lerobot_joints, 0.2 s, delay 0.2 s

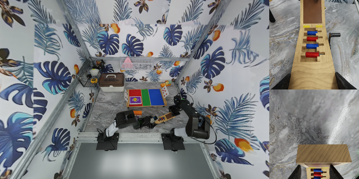R joints -10 80 49 -59 -1 64, 214 -337 76, -1 1 -100, -96 -29 0, 44. L joints -72 124 46 52 1 0, 152 -167 18, 26 -86 -44, -95 -30 1, 64. Camera -122 62 899, 63 0 -78, 0 -100 1
{"right_j1.pos": -9.6, "right_j2.pos": 80.0, "right_j3.pos": 49.5, "right_j4.pos": -59.3, "right_j5.pos": -0.9, "right_j6.pos": 63.8, "right_grip.pos": 48, "left_j1.pos": -71.9, "left_j2.pos": 123.9, "left_j3.pos": 45.9, "left_j4.pos": 52.3, "left_j5.pos": 0.9, "left_j6.pos": 0.1, "left_grip.pos": 69}

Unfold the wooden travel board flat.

{"right_j1.pos": -12.2, "right_j2.pos": 84.2, "right_j3.pos": 43.7, "right_j4.pos": -47.0, "right_j5.pos": 0.4, "right_j6.pos": 60.2, "right_grip.pos": 48, "left_j1.pos": -71.7, "left_j2.pos": 124.0, "left_j3.pos": 45.6, "left_j4.pos": 53.0, "left_j5.pos": 0.2, "left_j6.pos": -0.1, "left_grip.pos": 25}
